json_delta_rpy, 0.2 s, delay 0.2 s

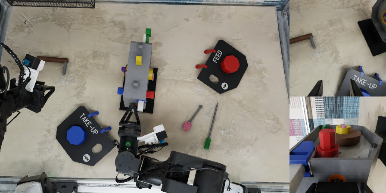R 258 27 141, 100 -7 0, -1 -2 -100, 58. L 301 286 212, 56 -35 -75, -41 -90 12, 33. Camera 33 -11 1002, 30 0 -95, 3 -100 1

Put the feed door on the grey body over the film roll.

{"right": {"position": {"x": -9.1, "y": 1.6, "z": -0.3}, "grip": 0.63}}
